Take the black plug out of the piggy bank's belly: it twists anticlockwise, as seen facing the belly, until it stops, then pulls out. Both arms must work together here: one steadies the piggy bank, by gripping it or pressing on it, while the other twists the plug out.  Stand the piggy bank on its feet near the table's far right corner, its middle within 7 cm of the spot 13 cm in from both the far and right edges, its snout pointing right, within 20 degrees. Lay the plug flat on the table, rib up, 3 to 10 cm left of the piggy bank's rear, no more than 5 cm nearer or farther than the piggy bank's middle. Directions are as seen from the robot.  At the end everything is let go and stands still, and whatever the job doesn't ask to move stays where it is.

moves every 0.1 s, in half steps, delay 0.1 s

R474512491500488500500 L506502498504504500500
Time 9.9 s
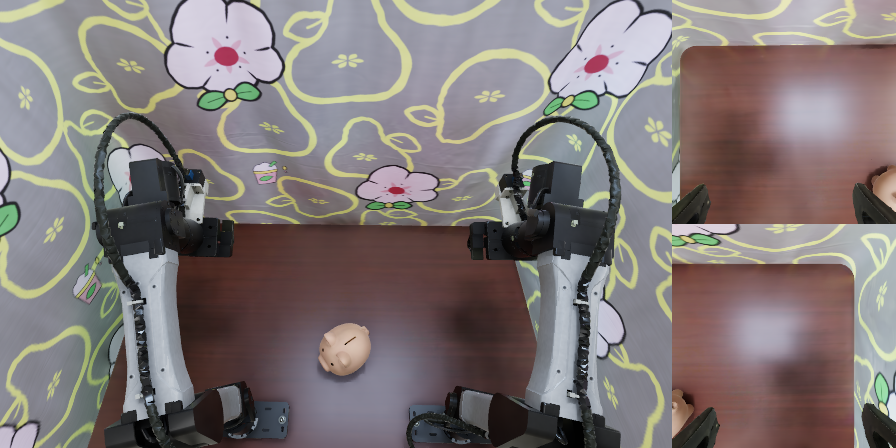C557 R573655340501590543600499500094 L435653342500589547600501498094

R447522479500474500500 L510506496508508502500
R437524475502470500500 L512506495510510502500
R431518473506464500500 L516500495514514503492
R429516477508462502500 L518496497518516503492
R437516483506466502500 L518498499516516501495
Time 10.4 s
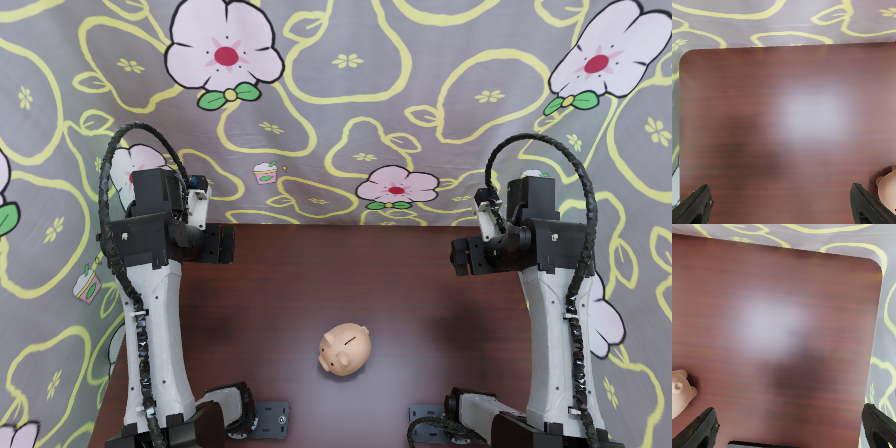C557 R562661335494591541598499517094 L436655340501587550600503494086

R433518483506464504500 L520498501516516501495
R429520481506460504500 L522498503518518501500
R439516483506466504500 L520500503514516501500
R435516481508462504500 L520498501516516501500
R431518479508460504500 L520498503518518501500
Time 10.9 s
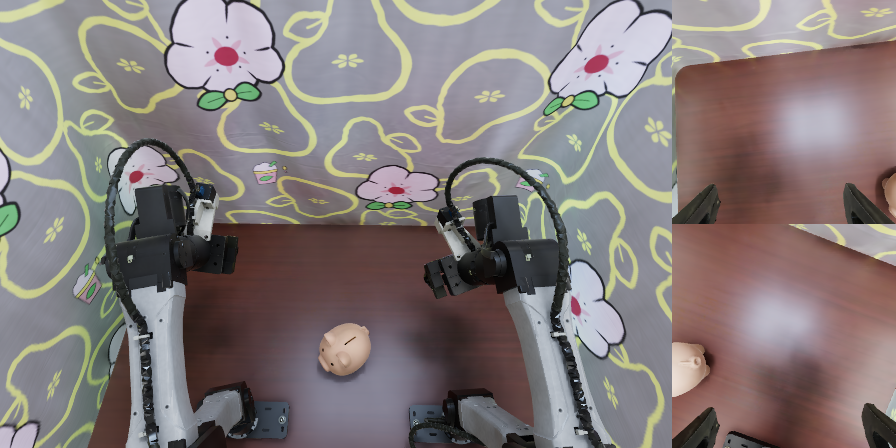C557 R550666331484591538592500539094 L439656339504582556599505487081

R443516483506466504500 L518498503516516501500
R441516481506464504500 L520496503518518501492
R435518481506458504500 L520496503520518503492
R421526474506450506500 L522500501520520503492
R419526472506448506500 L522498501522522503495
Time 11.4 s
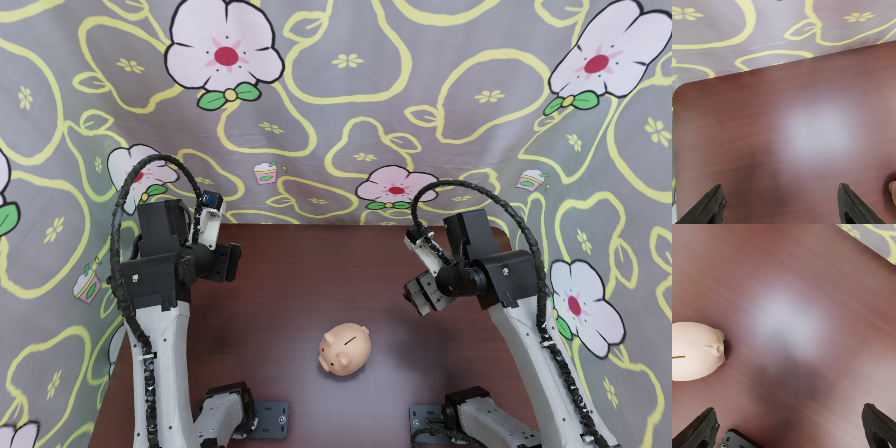C557 R537672325474591532579500562094 L441658338507578563597508479072

R425524474506448508500 L524496503524524503493
R425522476508446508500 L522496503524524503495
R429520477506446508500 L522496503524524503494
R429522477506444508500 L520494505524522503500
R431522477504444508500 L518494505524522503487
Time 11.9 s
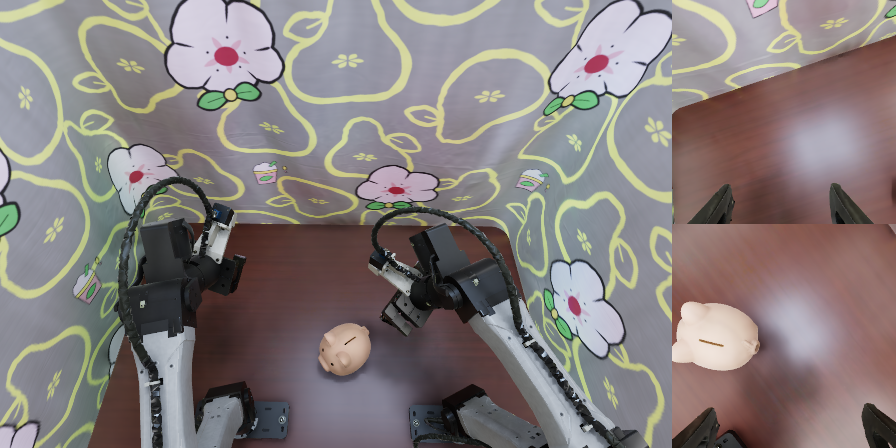C557 R524678320463590523555501584094 L445660337514570570594513468062

R433526477504444506500 L518494505524522503489
R437526475504444506500 L516494503524522503494
R439524475502444508500 L518492503524522503500
R445522475502444508500 L518492503524522503500
R447522475502442508500 L518492503524522503500
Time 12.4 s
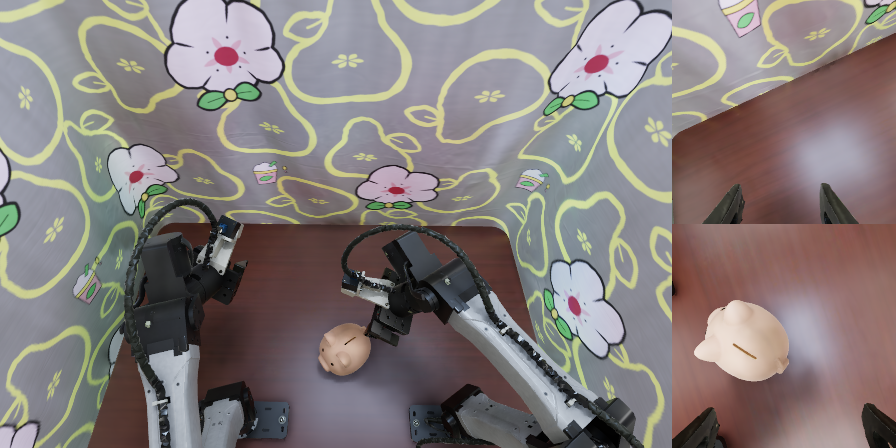C557 R515683316458590511528501596094 L447661336520563575590519460051

R449522474502442508500 L516492503526522503500
R451522474500440508500 L516492503526522503500
R455522474500440508500 L516492503526524505500
R459518474500440508500 L518490503526524505500
R461512476502440510500 L516490503526524505500
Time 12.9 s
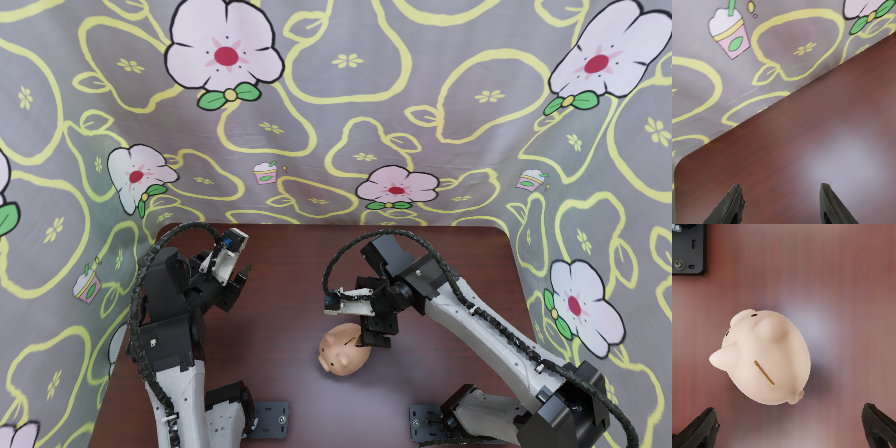C557 R506690312456590494491502600094 L449662336527553580584528453051

R465506478502444510500 L516490501524522503500
R471496483502456510500 L514488501520518503500
R477494483500460510500 L514488501518518503500
R481494481498460510500 L512490501518518503500
R481496479496460508500 L510492498518516503500
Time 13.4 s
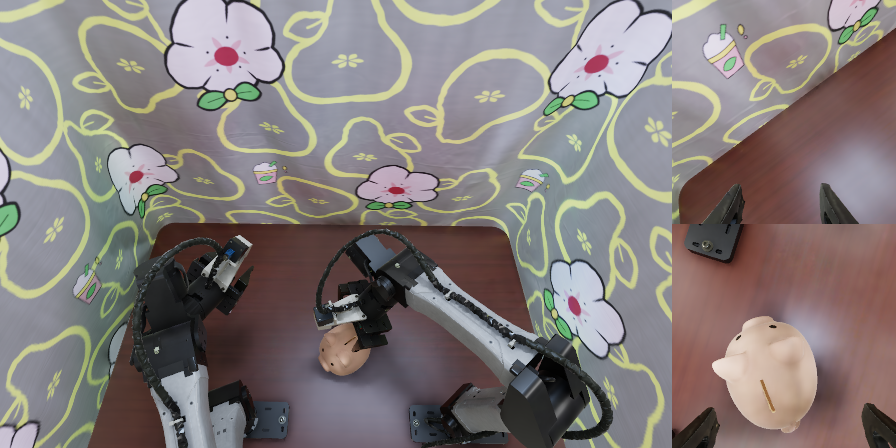C557 R502693311457589485465499594094 L450662336533546582579534449051

R483500475496456506500 L512492499520518503500
R485500473496452506500 L514492497520520503500
R489498475494458506500 L512492499518518501500
R493494478494472506500 L512490499514514501500
R495490480494482504500 L512488499510510500500
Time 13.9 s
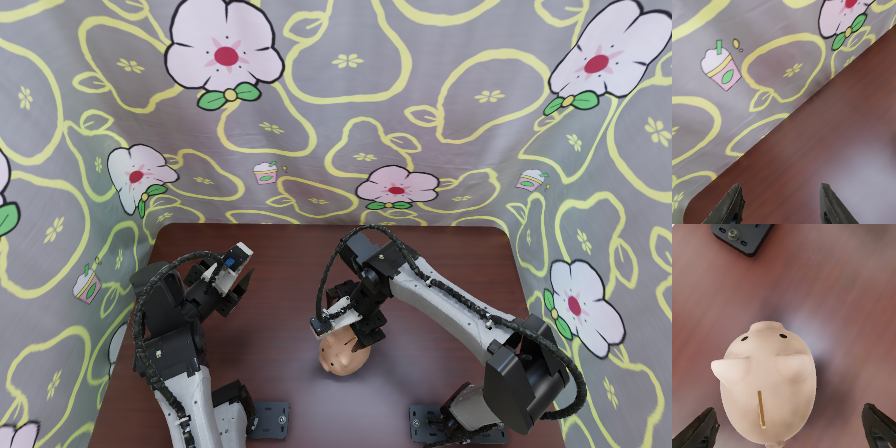C557 R500695311460589476446498584094 L451663336538541583575539447051

R497488480492490504500 L510488498508506500500
R497488482492492504500 L508492498506506500500
R497488482492494504500 L506494498504506498500
R497488484492496502500 L506496498
R497490486492498502500
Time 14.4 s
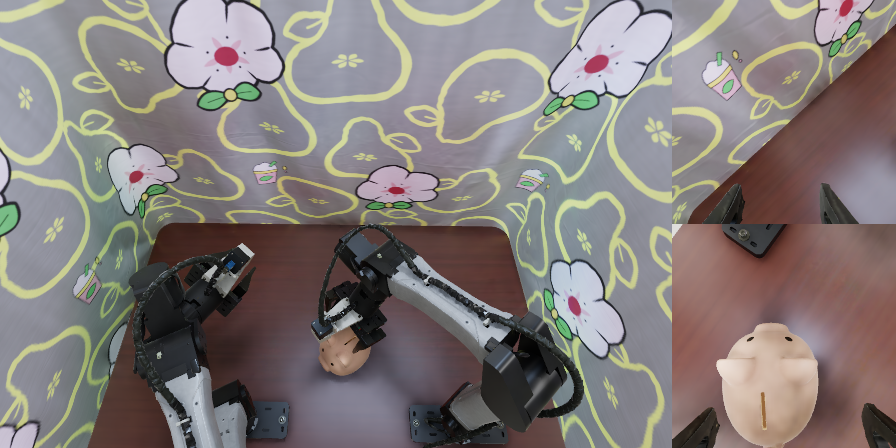C557 R500695309460588474442498581094 L452661336541538583573542445051

R498494490494498502500
R500500492
hold
hold
hold
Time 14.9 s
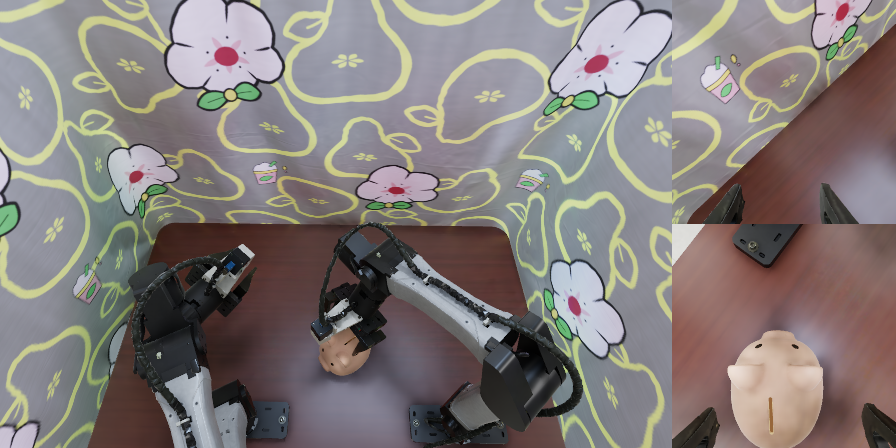C557 R499694308460587471441500581094 L452661335542537583572542445051

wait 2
R496510494500504498500
R493518486
R489526479500508498500
R489528481502512500500
R487526487504512502500
R482522493506512504500
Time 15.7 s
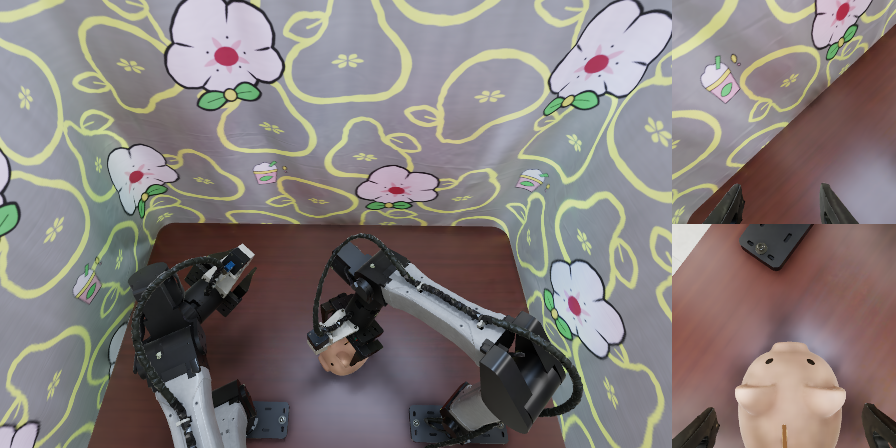C557 R498699303462587469442503581094 L452661335542537583573541445051

R486512501508510504500
R486512501508508502500
R488512503508508502500
R490514502506506502500
R496510504506506502500
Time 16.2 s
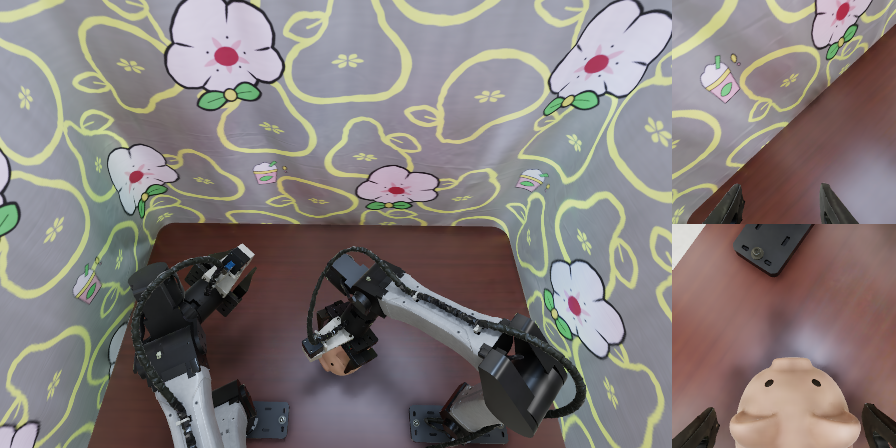C557 R495702301460587470443503582094 L452661335542537583573541445051

R496510506506506502500
R494512502506506502500
R494514500506504500500
R494514500506504500500
R496510504506504500500
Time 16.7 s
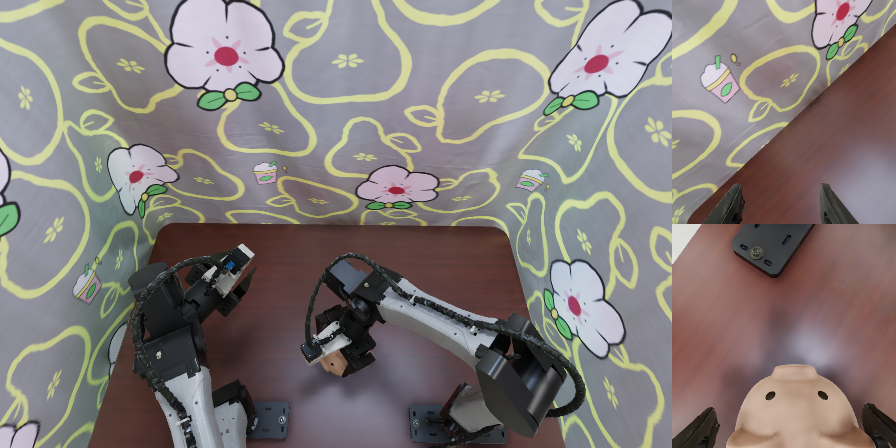C557 R495704300460586470443503582094 L452661335542537583573541445051

R498508506506506500500
R500506508506506500500
R502504508506506500500
R502502508506504500500
R502502506506504498500
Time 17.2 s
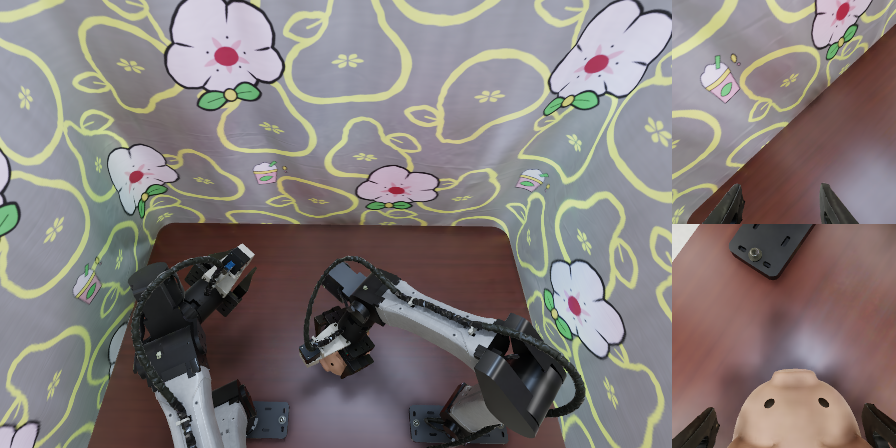C557 R494705300459586470444502583094 L452661336542537583573541445051

R502500506506504498500
R502500504
R502498504
hold
hold
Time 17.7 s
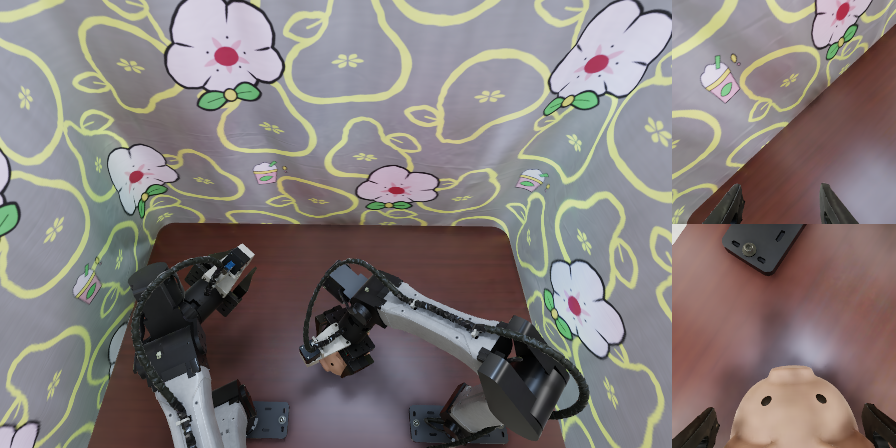C557 R494706300460587473445500584094 L452661336542537583573541445051

hold
hold
R500500500500500502469
R500500500500500502469
R500500500498500500482
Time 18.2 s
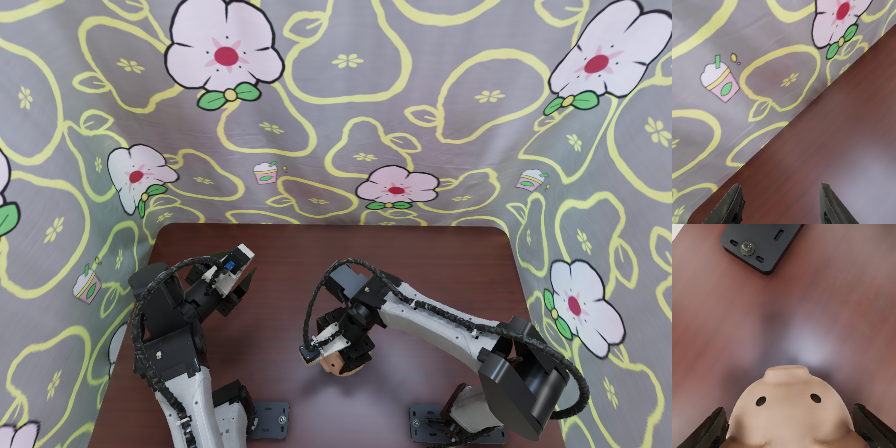C557 R494706300459587474446500584081 L452661335541538583573541445051

R500500500498500500482
R500500500498500500482
R512478503492506502490 L518502497508504502500
R522456503486514501490 L536504496514510507500
R524446505476524503490 L550504494518514509493
R518440503470530507490 L554494497522516509493
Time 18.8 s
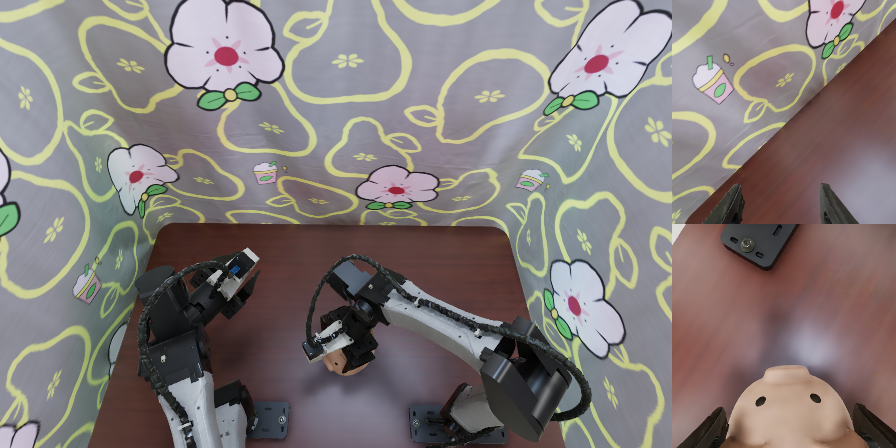C557 R497704301459587473449503586082 L456663334544537582570543443049

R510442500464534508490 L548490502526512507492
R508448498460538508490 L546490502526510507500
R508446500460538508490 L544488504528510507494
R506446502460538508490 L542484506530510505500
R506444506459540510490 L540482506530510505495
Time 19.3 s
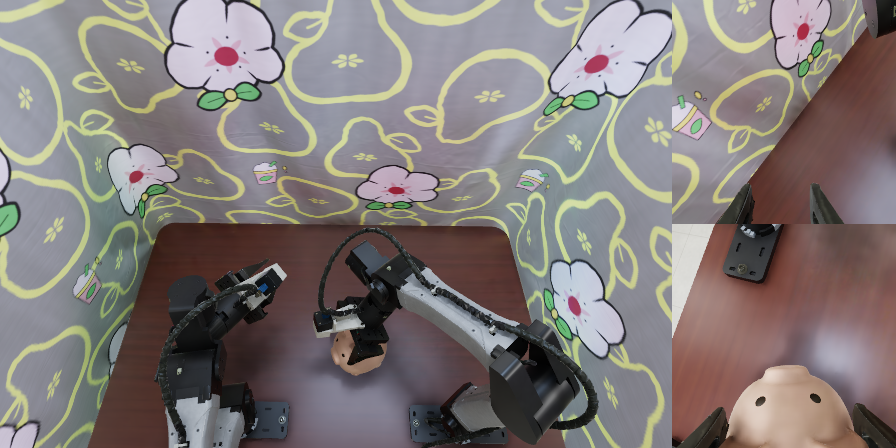C557 R501697305450580467473522594082 L468666333553530579559554440037

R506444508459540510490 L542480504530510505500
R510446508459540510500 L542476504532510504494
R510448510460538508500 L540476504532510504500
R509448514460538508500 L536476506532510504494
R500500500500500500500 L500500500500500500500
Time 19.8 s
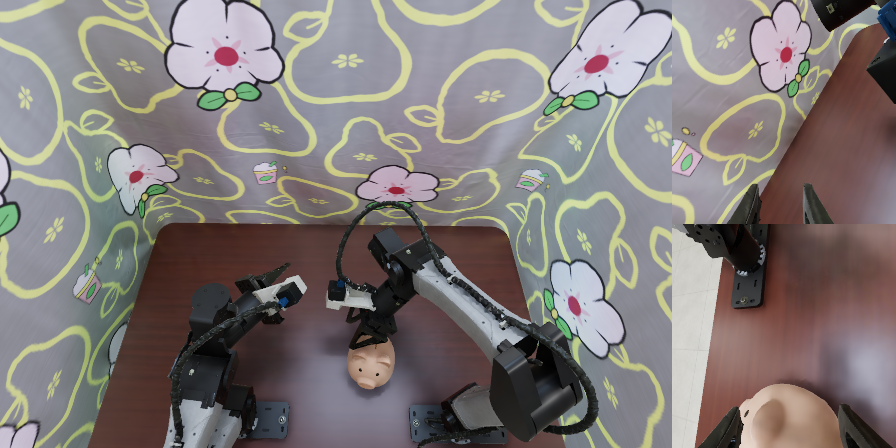C557 R505690309439571466497541591063 L477667332560522576550564442028

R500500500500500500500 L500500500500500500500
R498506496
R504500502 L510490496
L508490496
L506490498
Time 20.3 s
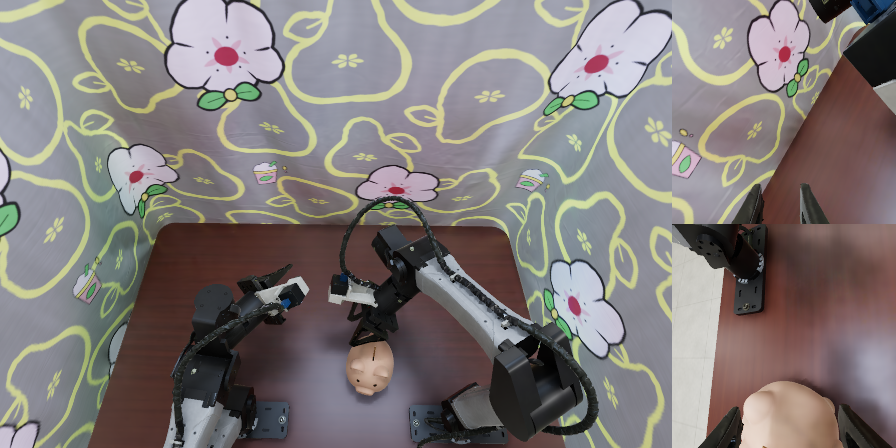C557 R504690309439571466497542591063 L476668333559524577551563441026

L506490498
L506490498
R508498492506486500530 L506490498
R515498483512470499530 L502490500
R519498475518458499516 L500490500
R521496473522452497500 L500490502
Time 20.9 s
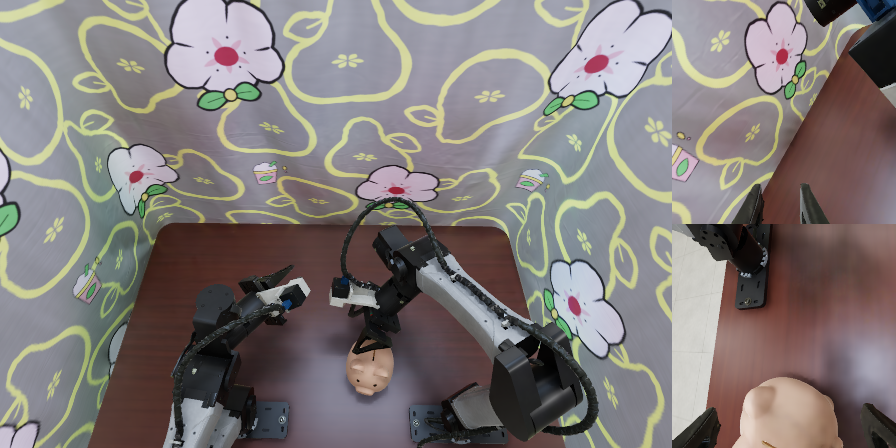C557 R506690307441572464489537592092 L477668332560524576550563441026

R521498473522448497500 L500492502
R521498471522446497500 L500492502
R521500473520446497500 L500492500
R521502475520446495500 L500494500
R519504477520446495500 L500496500
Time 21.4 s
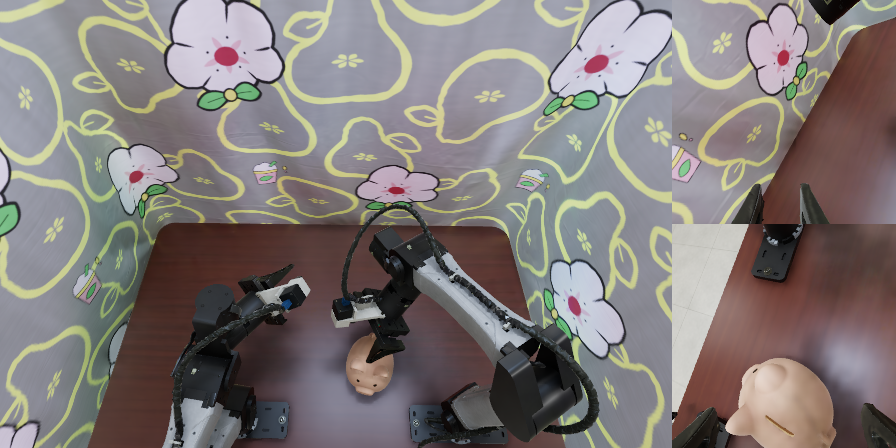C557 R510689303453578459462523589092 L477667332560523576550564441026

R519504477520446495500
R519506479518446495500
R517506481518446493500
R517506483520448493500
R515506483520448493500
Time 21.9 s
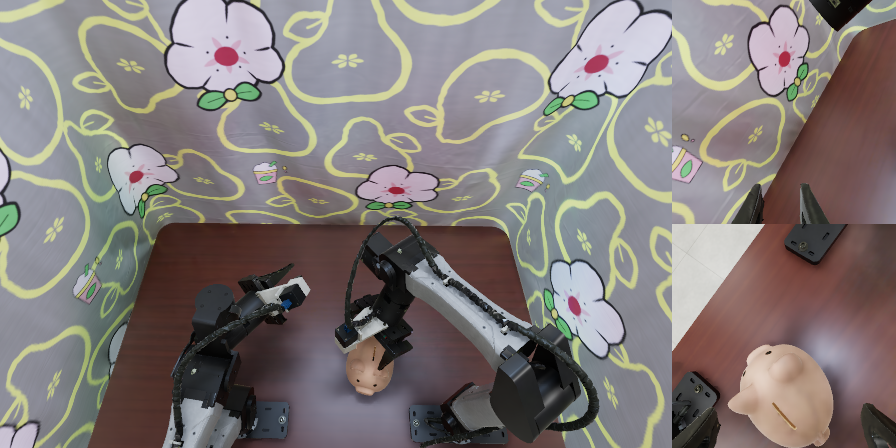C557 R512690299467585458436512576092 L477667332560522576550564442026

R517508485520448493500
R515506487520448495500
R514506491520448495500
R512506493520448495500
R510506492522448495500
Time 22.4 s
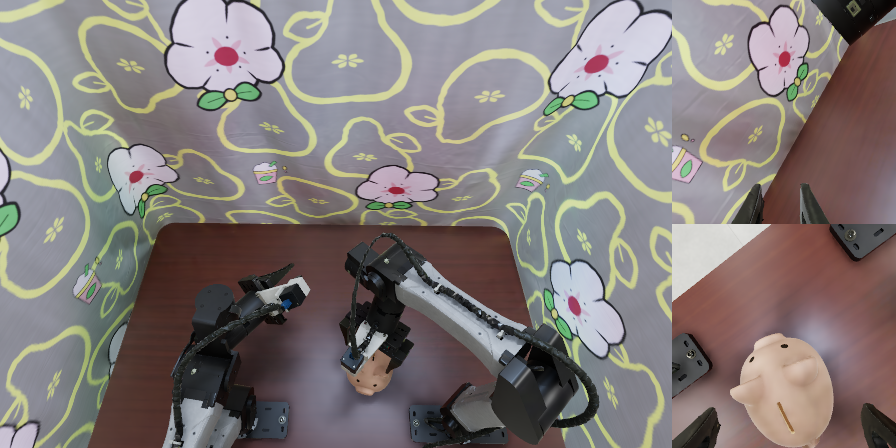C557 R513693296481590462416505553092 L477667332560522576550564442026

R508506494522448495500
R508502498516462497500
R506498504512476499500
R506496506508488498500
R502494504506492498500
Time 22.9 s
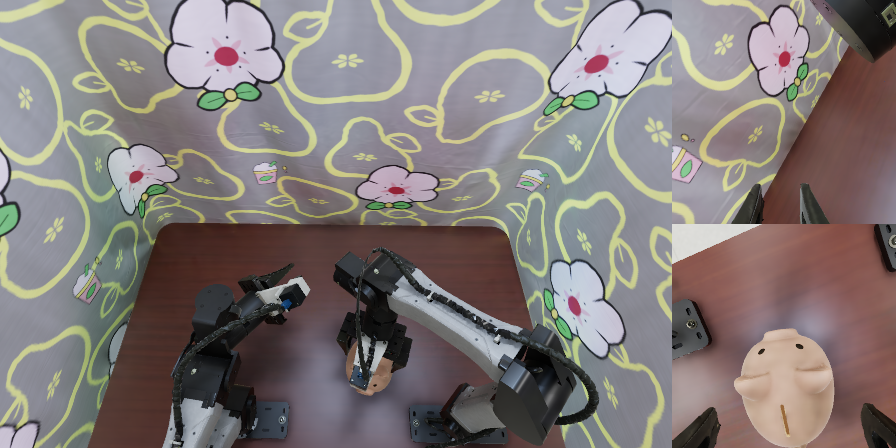C557 R514695295490593466407503535092 L477667332560522576550564442026

R502494502504494498500
R500494502504494500500
R500494500
R500496500
hold
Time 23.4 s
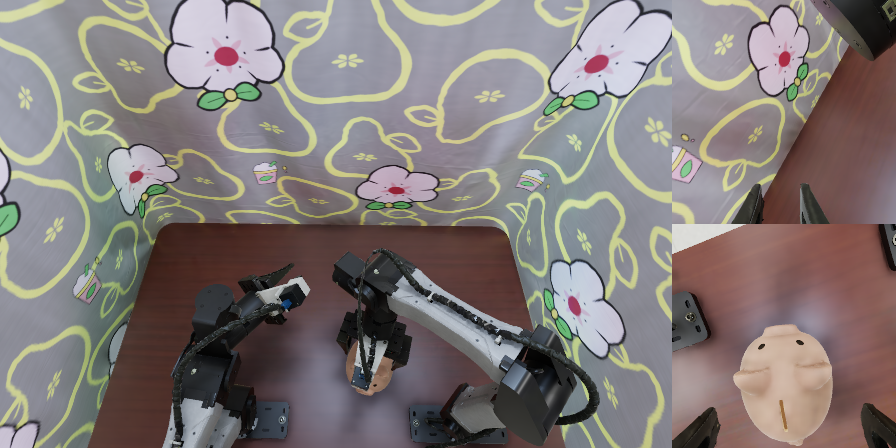C557 R514694296490594468406502533092 L477667332560522576550564442026

hold
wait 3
R500512492498496500500
R497524486500490502500
R497536480500488504500
R497544480500488504500
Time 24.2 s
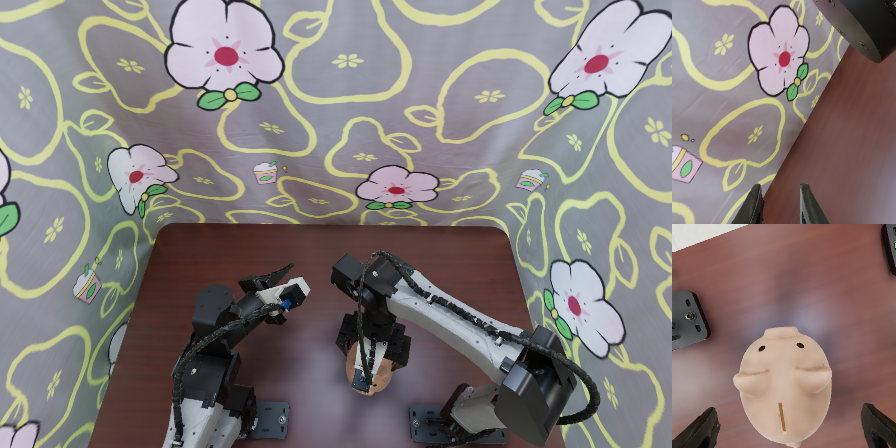C557 R514696294492594467404502529092 L477667332560522576550564442026

R496534490502494504500
R492530492
R492530492
R496532490
R496526494
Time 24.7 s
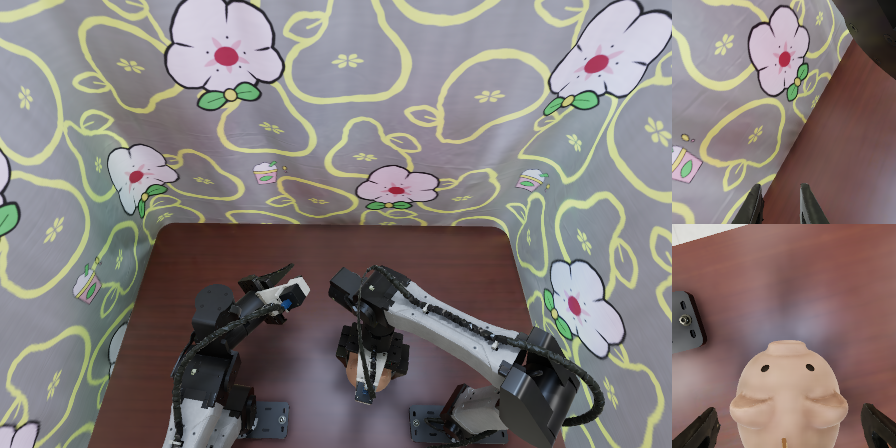C557 R514701291493594468403501524092 L477667332560522577550564442026

R496524496
R496522494
R498526490
R498526490
R498524492
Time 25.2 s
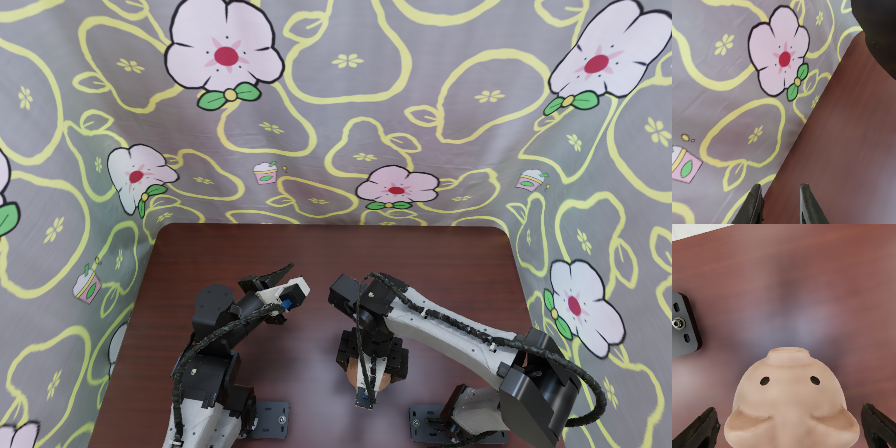C557 R514704290493594468403500524092 L477667332560522577550564442026

R496518496
R496514496
R496510496
R498510496
R500510496
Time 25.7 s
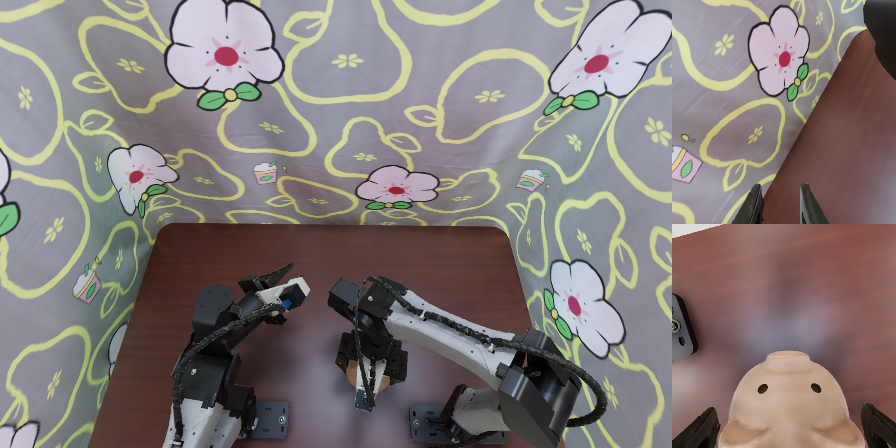C557 R514704290492595469403500524092 L477667332560522577550564442026

R500510496
R500508496
R498504498
hold
hold
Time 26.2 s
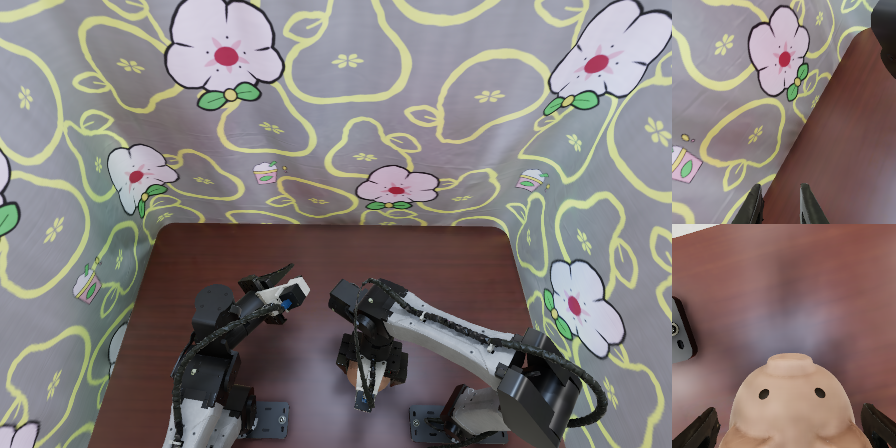C557 R514706289492595469403500526092 L477667332560522577550564442026

hold
hold
hold
hold
R502500500498500500470 L500500500500500500483
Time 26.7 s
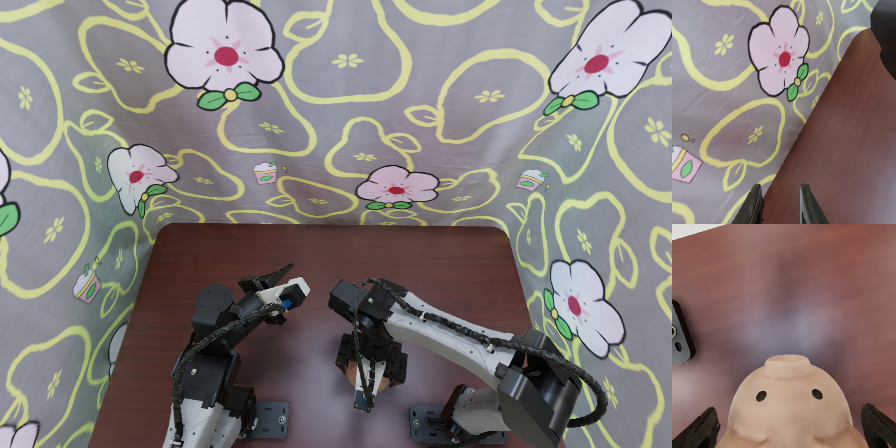C557 R514706289491594468403500526092 L477667332560522576550564442026

R502500500498500500470 L500500500500500500483
R502500500500498500482 L500500500500500500492
R502500498500498500482
R502500498500498500482
R502500500
R502486502496512500490 L502498498504504500500
R502472504492524498490 L506498496506506500500
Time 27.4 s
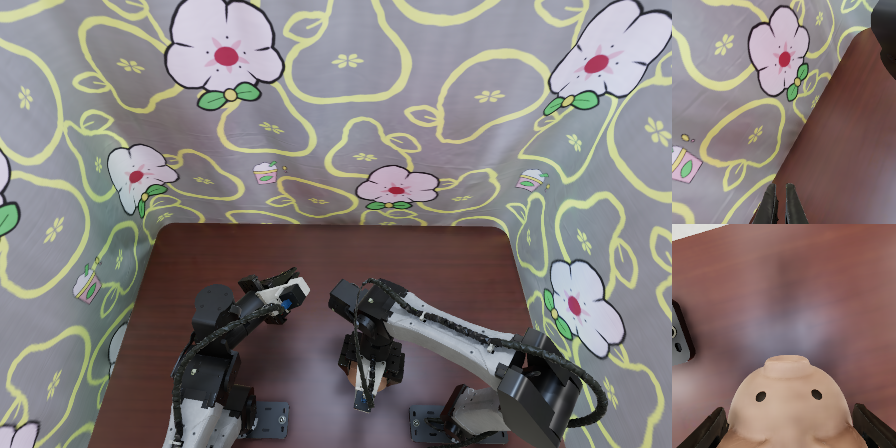C557 R514706289491594468404499526082 L477667332561522576550564441008

R502468506488538497490 L510496496510510498500
R500466506488546497490 L510498496512510501500
R496466508486552499490 L510500496514510501500
R494468508486554499490 L508498498514510501500
R492468510484554497490 L508498498516510501500
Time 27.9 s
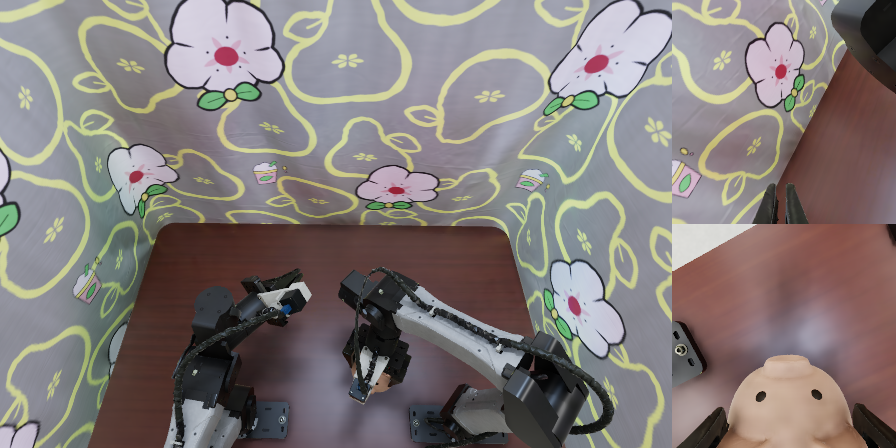C557 R515703290485592464412504547082 L479666331565518573548566442008

R492468510482554497490 L508498498516510501500
R491466512480556499490 L510498498516510501500
R491466514480556499490 L510496498516510501500
R489464513480556499490 L508496500516510501500
R489464513480554499490 L508498500516510501500
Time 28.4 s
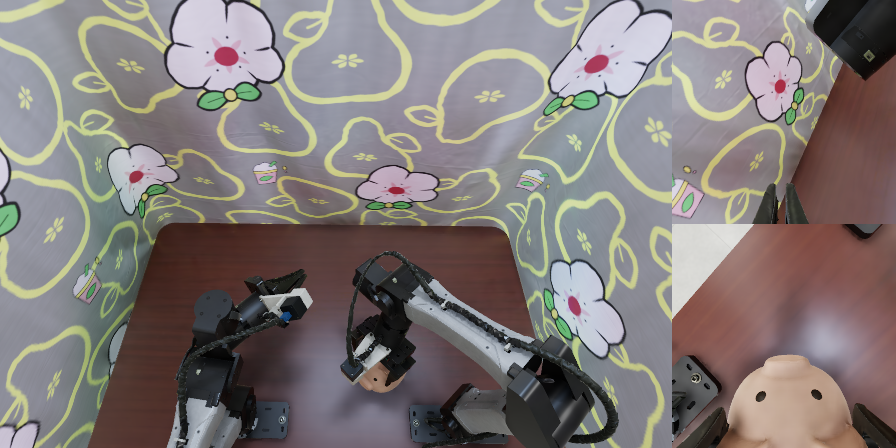C557 R515699293474588461435514575082 L482664330571511570544571444008

R489462515480554499490 L508500500514510501500
R491462518478554501490 L510502500512510503500
R491462520478554501490 L510502502512510503500
R491462522476552501490 L510506504512508503500
R489460521476552501490 L510508504512508501500
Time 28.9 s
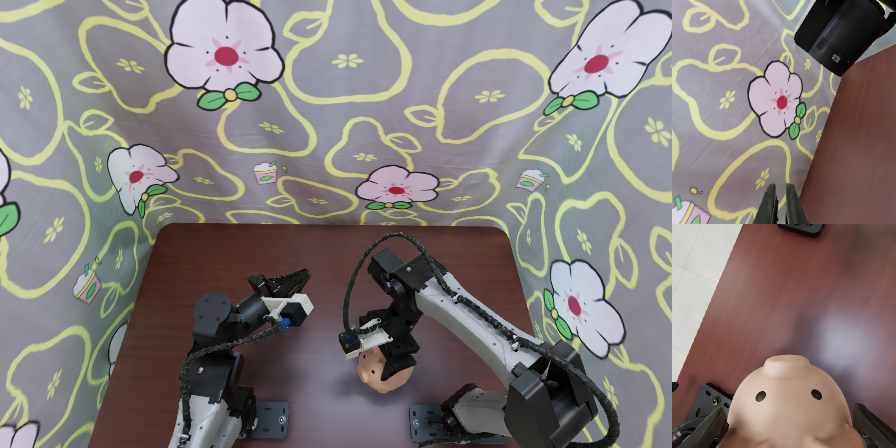C557 R516696296464585461460524589082 L484663329575505566541575447008

R489460523476552501490 L510506502512508501500
R491462524474552503490 L510504500514510501500
R491462526472552503490 L510502500514510503500
R491460528472550503490 L512504503514510503500
R489460529470550503490 L512504503514510503500
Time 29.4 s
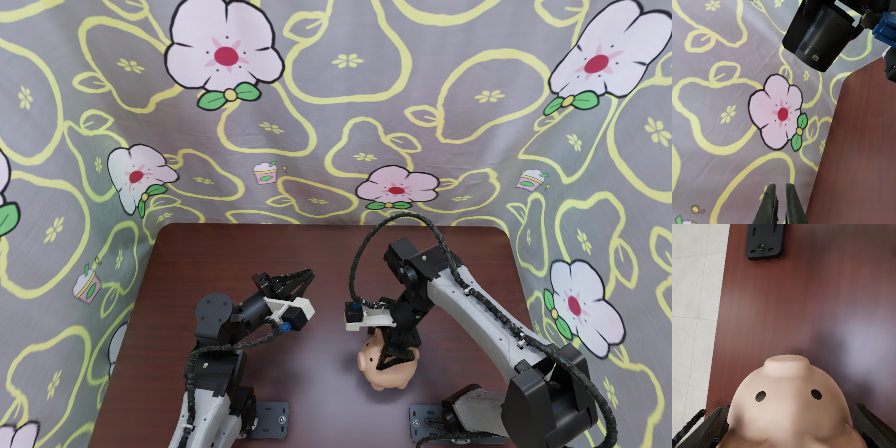C557 R516691301451579463493538592082 L486662329580499560537579451008

R490462532468550502490 L512506503514510503500
R490464532466550502490 L512504501514510501500
R490464534466550504490 L512504501514510501500
R490462536466548504490 L512502501514508501500
R492460538466548506490 L510502500514508501500
